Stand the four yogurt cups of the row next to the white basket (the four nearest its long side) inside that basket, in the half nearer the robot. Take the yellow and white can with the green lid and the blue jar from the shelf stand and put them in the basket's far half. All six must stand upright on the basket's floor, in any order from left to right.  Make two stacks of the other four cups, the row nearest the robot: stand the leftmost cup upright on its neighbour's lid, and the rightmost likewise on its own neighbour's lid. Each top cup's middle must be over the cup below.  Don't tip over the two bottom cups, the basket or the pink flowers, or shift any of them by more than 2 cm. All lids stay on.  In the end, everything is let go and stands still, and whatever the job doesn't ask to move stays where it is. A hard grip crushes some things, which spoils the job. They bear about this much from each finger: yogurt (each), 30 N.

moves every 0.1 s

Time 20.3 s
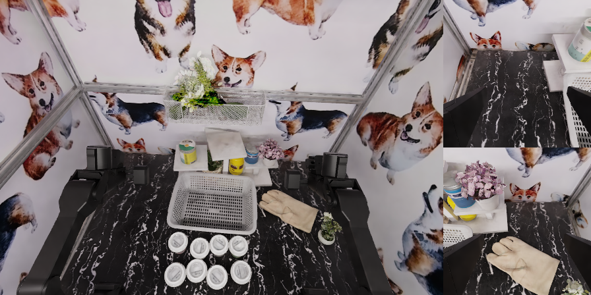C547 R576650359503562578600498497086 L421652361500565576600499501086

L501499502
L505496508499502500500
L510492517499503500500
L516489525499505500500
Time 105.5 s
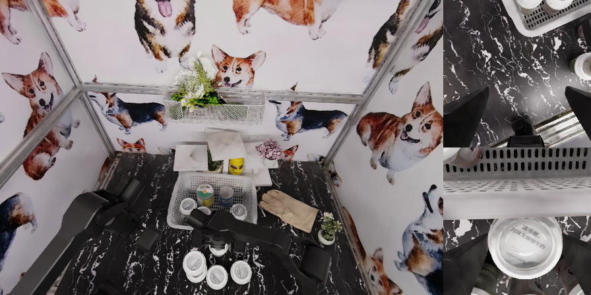C547 R502711318502599514600499492073 L441667313511597521588500453082

R500500499500500500495
R500500500500500500492
R500500500500500500495
R500500500500500500495
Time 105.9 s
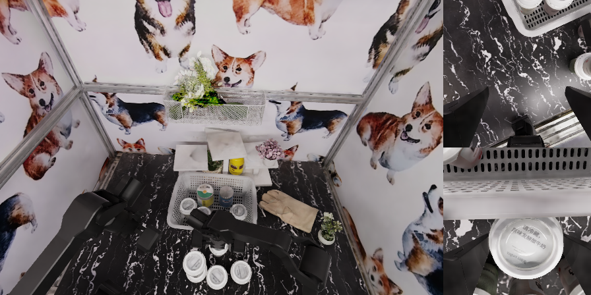C547 R502711318502599514600500492071 L441667313511597521588500453082

R500495499500500500506
R500489497
R500485497
R499483498
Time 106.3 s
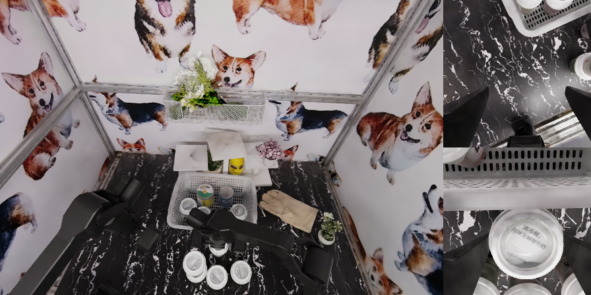C547 R502707317502599514600499492071 L441667313511597521588500453082

R500484498
R499490499
R500490499
R500487500
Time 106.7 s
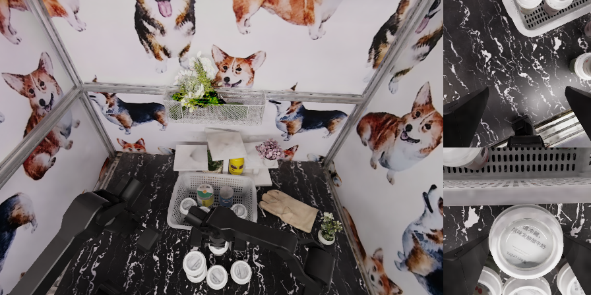C547 R502702316502599514600499492071 L441667313511597521588500453082

R500484500
R500484500
R500484501
R500484500
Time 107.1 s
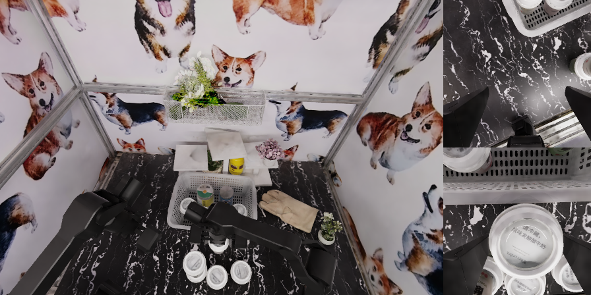C547 R502696316502599514600499492071 L441667313511597521588500453082

R500484500
R500488500
R500487501
R500485501
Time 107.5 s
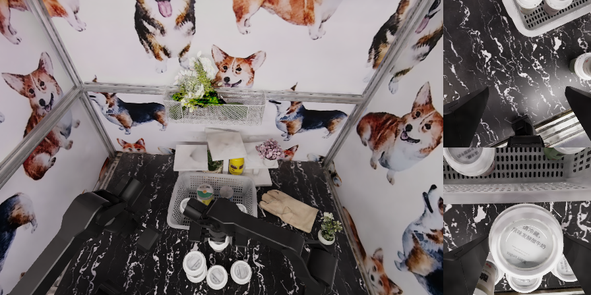C547 R501691317502599514600499492071 L441667313511597521588500453082

R500484500
R500485500
R500485500
R500484501
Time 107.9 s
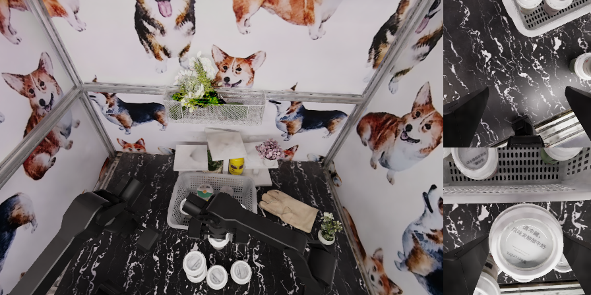C547 R501685317502599514600499492071 L441667313511597521588500453082

R500484500
R500488500
R500494501
hold
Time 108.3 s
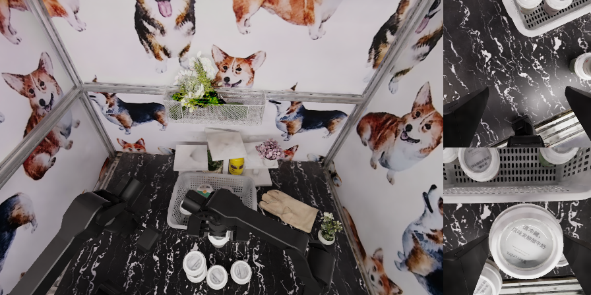C547 R501681317502599514600499492071 L441667313511597521588500453082

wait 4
R500500501500499500500
R500500501499496499500
R500500502499494499500
R499500503500492499500
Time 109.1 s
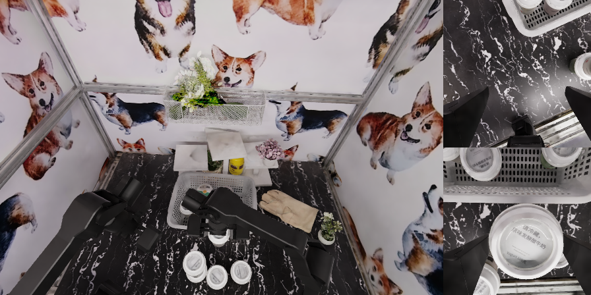C547 R501681317502599514600499497071 L441667313511597521588500453082

R499500503499490499500
R499500504499489499500
R499500505499487499500
R499499505499485499500
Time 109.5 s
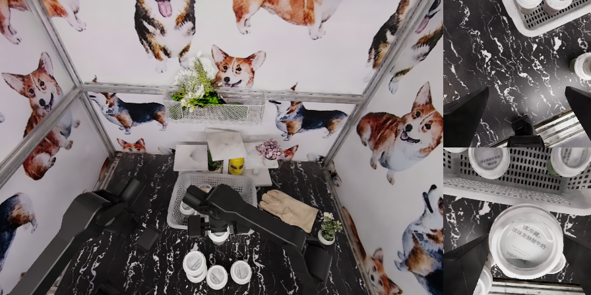C547 R501681319501599512599497513071 L441667313511597521588500453082

R499499506499484499500
R499500506499483499500
R500500506499482499500
R499500507499480499500
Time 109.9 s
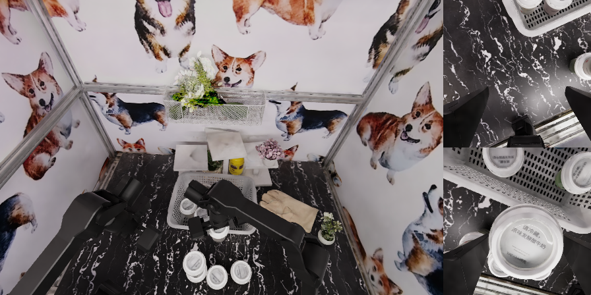C547 R501681322499599510593497536071 L441667313511597521588500453082

R499500508499479499500
R499500508499478499500
R500500508499478499500
R500499509499478500500
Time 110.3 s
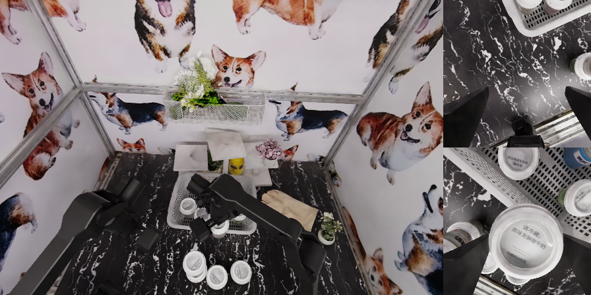C547 R501681325497600507578497562071 L441667313511597521588500453082

R499499509500477500500
R499499509500476500500
R501500509500475500500
R500500510499475500500
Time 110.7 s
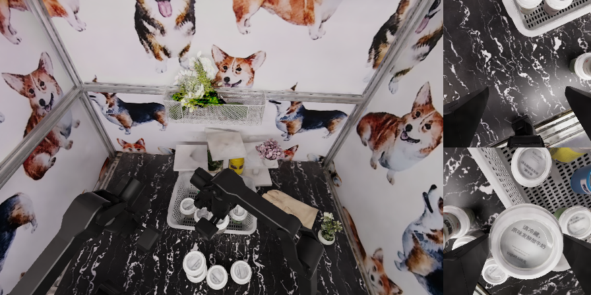C547 R501681329495600505554499584071 L441667313511597521588500453082

R500500510500476500500
R500500510500476501500
R501500509501476501500
R500499510501476501500
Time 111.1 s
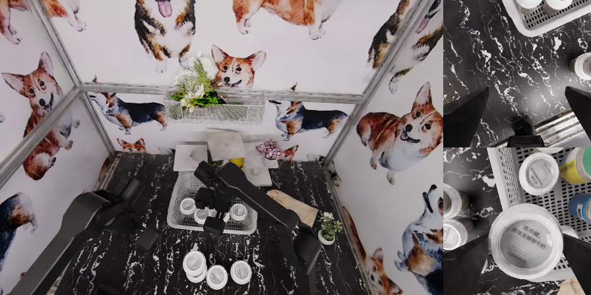C547 R501681333492600502527500596071 L441667313511597521588500453082

R501500510501476501500
R501500510501477501500
R501500509501477502500
R501499509501478502500
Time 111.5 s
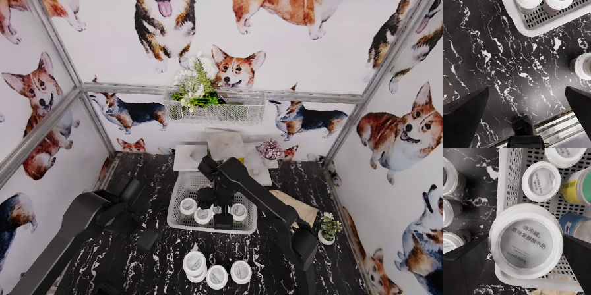C547 R502681337489599500492499600071 L441667313511597521588500453082

R501500508501478501500
R501500508501479502500
R501500508502481502500
R501500508502482502500
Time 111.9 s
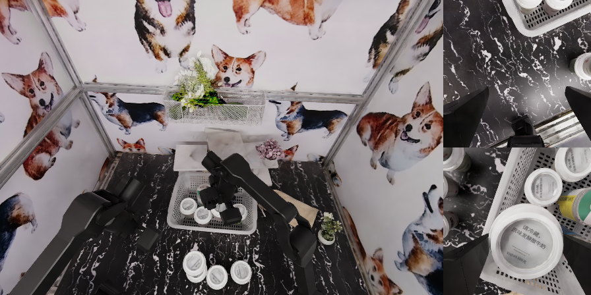C547 R502681340487599498465497594071 L441667313511597521588500453082

R501500508502483502500
R501500507501485502500
R501500506501486501500
R500500505502488501500
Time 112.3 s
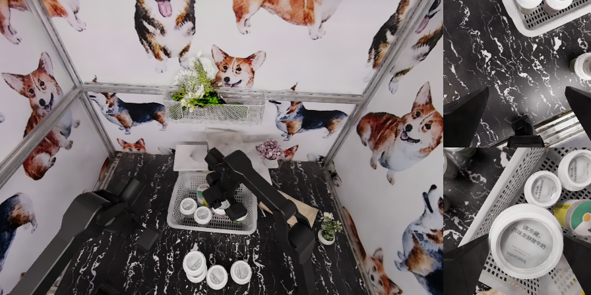C547 R503681343485599497447495585071 L441667313511597521588500453082

R500500504502489501500
R501500503501491501500
R501499503501492501500
R500500502500494501500
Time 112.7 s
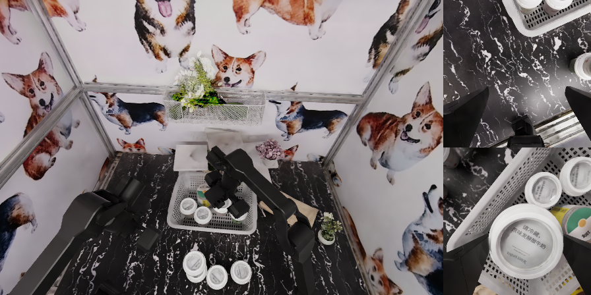C547 R503681344484599496438493578071 L441667313511597521588500453082

R499500501500497501500
hold
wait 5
R500505500499500499500
R500511499498500498500
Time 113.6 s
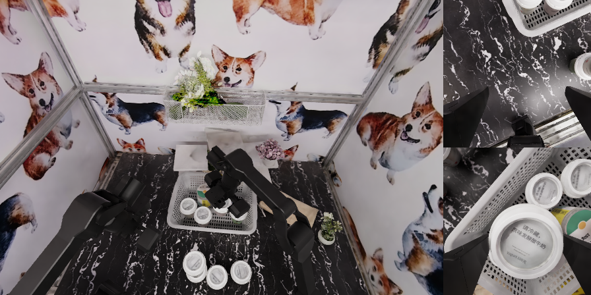C547 R503682344484599495436494577071 L441667313511597521588500453082

R500515499498500497500
R499516498497500497500
R500516499497500497500
R500516499497500498500
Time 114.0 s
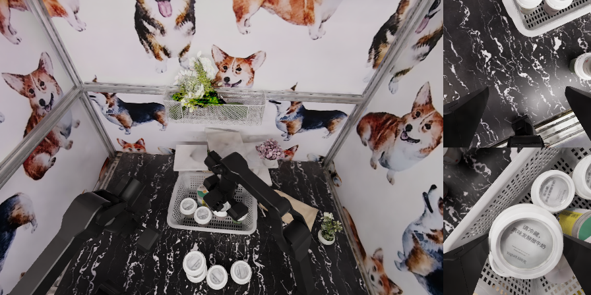C547 R503688344488599491436499577071 L441667313511597521588500453082

R500510499
R499510500
R500512500
R500516500
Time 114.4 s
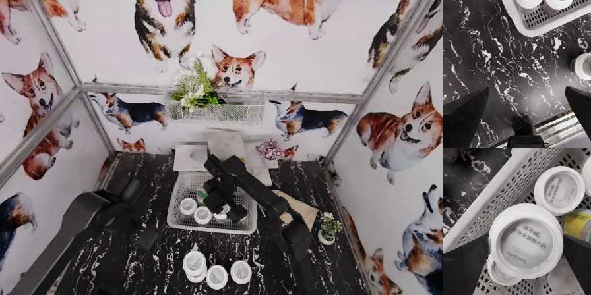C547 R503693343489599490436500577071 L441667313511597521588500453082

R500515500
R500513501
R500513500
R500509500
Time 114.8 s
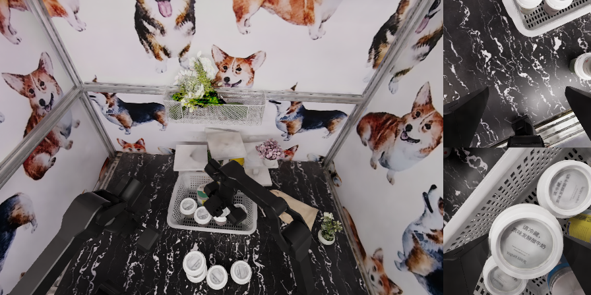C547 R503698343488599490436500577071 L441667313511597521588500453082

R500508500
R500508500
R500509500
R500508501
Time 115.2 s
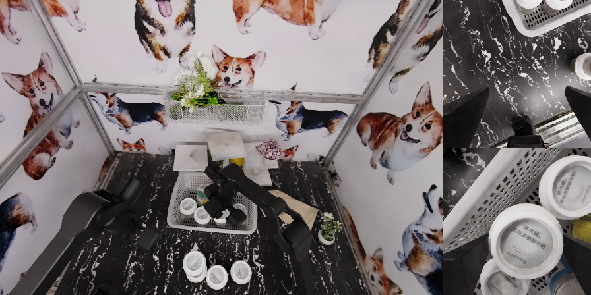C547 R503701343488599490436500577071 L441667313511597521588500453082

R500508500
R501507500
R500506500
R500505500
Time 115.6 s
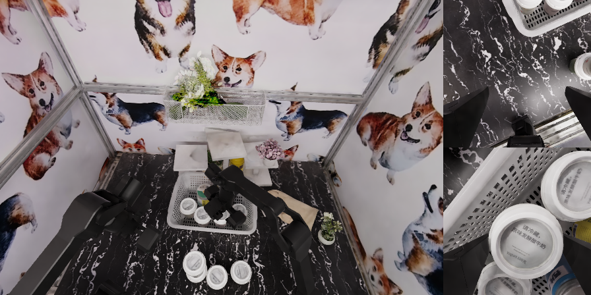C547 R503704343488599490436500577071 L441667313511597521588500453082

R500505500
R501505500
R500506500
R500505500
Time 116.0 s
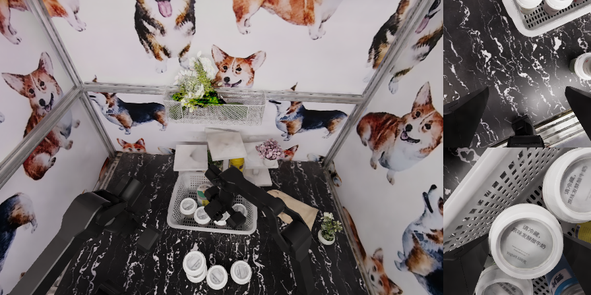C547 R503706343488599490436500577071 L441667313511597521588500453082

R500505500
R500505500
R500505500
R500505500
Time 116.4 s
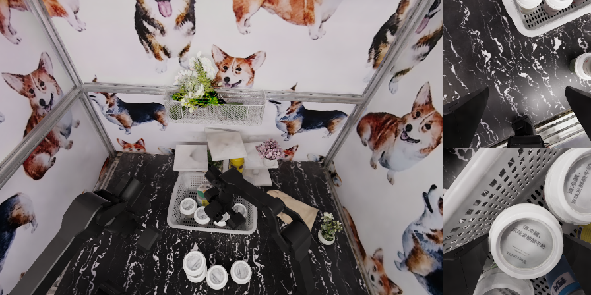C547 R503707343488599490436500577071 L441667313511597521588500453082

R500506500
R500505500
R500503500
hold
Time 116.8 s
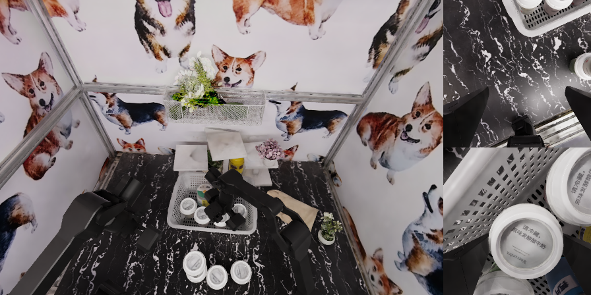C547 R503709343488599490436500577071 L441667313511597521588500453082

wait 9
R500500500500500500514
R500500500500500500512
R500500500500500500507
hold
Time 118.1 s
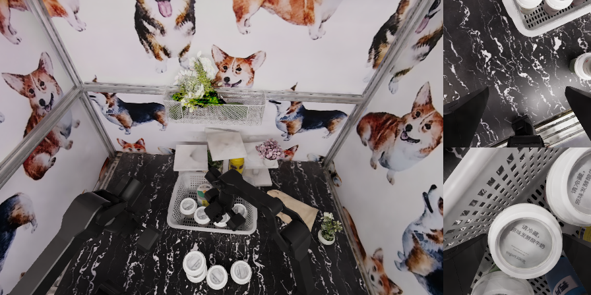C547 R503709343488599490436500577081 L441667313511597521588500453082

hold
hold
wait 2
R501494500
R502488501
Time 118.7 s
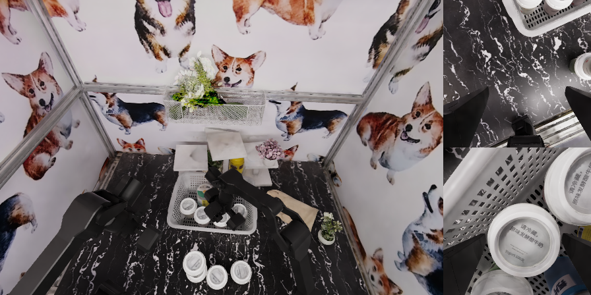C547 R503707344488599490436500577083 L441667313511597521588500453082

R502485501
R502485502
R502485501
R501490500
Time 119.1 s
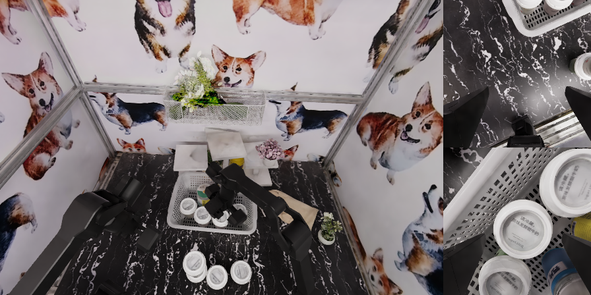C547 R504702344488599490436500577083 L441667313511597521588500453082

R501491500
R501488500
R502485502
R502485502
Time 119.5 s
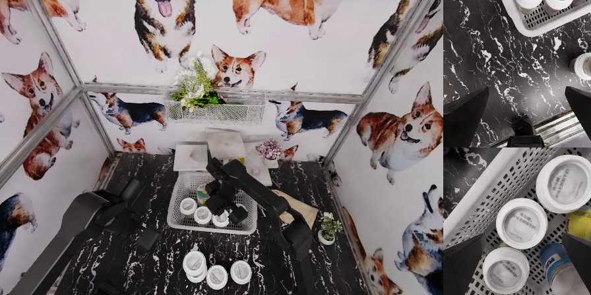C547 R504697345488599490436500577083 L441667313511597521588500453082

R502485501
R501491501
R501498500
hold
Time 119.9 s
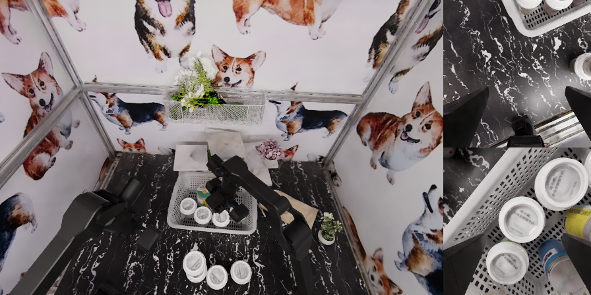C547 R505694345488599490436500577083 L441667313511597521588500453082

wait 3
R500500499
R500500496500503499500
R500499491500506498500
R500498486500508498500
R501499482499511498500
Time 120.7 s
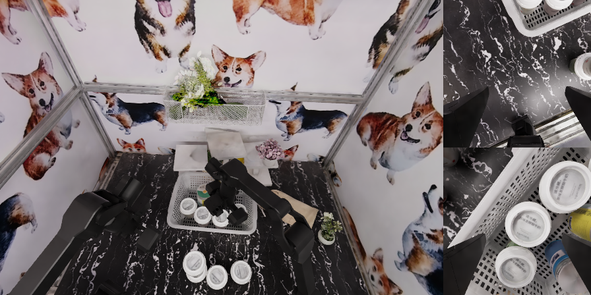C547 R505693341490599491442502582083 L441667313511597521588500453082

R502499479499513498500
R502499476499515498500
R503499473500517497500
R504500472500518497500
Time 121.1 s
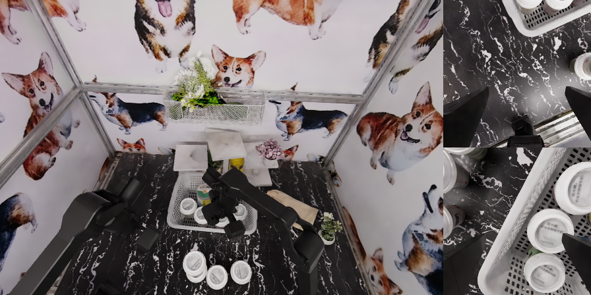C547 R505693331492599492461504592083 L441667313511597521588500453082

R507501470500519497500
R509502469500520497500
R510504468500521497500
R512505468500521498500
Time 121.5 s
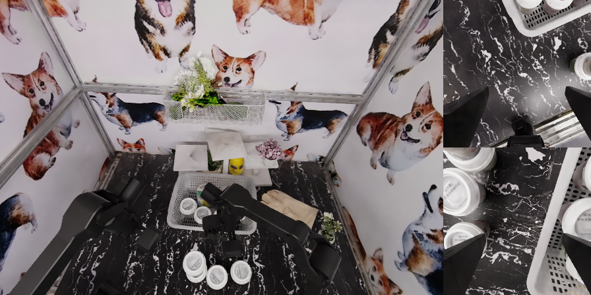C547 R508694318494600494488505599083 L441667313511597521588500453082

R513506470500520498500
R514506472501520498500
R515507473501520498500
R515508475501519499500
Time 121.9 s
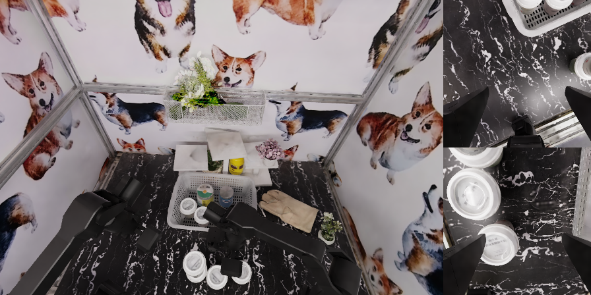C547 R513696307496600497516503599083 L441667313511597521588500453082

R515509477501518499500
R514508480501516499500
R513508483501515499500
R511506486501513500500
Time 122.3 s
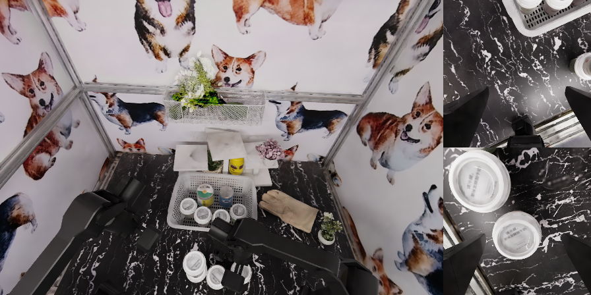C547 R519699299498600500536501593083 L441667313511597521588500453082

R510506489501510500500
R507505493501507500500
R504503496500505500500
R501501498
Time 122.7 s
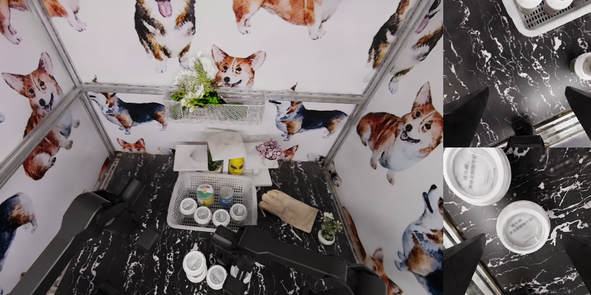C547 R521701296498600501544500590083 L441667313511597521588500453082

hold
hold
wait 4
R499510500
R500529499
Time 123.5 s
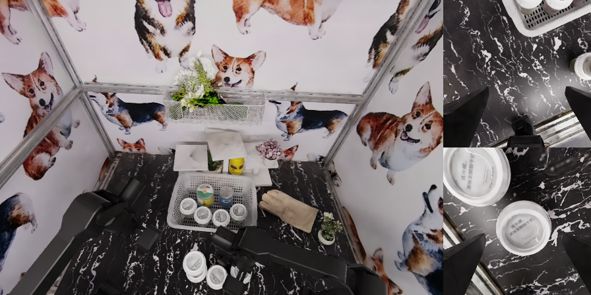C547 R521704296498600501545500589083 L441667313511597521588500453082

R502535499
R502520499
R500505500
hold
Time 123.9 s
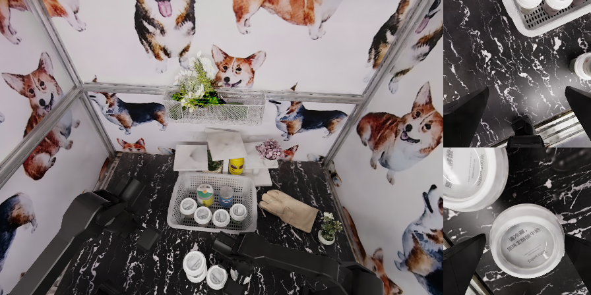C547 R522711295498600501545500589083 L441667313511597521588500453082

hold
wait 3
R500500500500499500495
R500500500500499500495
R500500500500500500492
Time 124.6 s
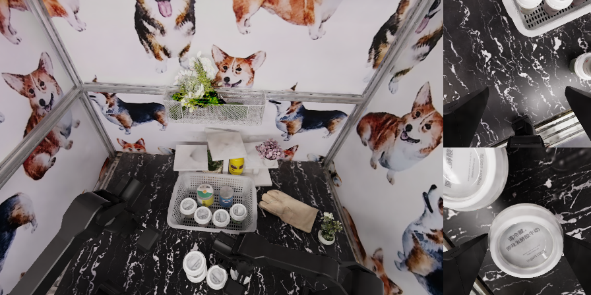C547 R522711295498600501545500589075 L441667313511597521588500453082

R500500500500500500492
R500500500500500500492
R500500500500500500492
R500500500500500500495
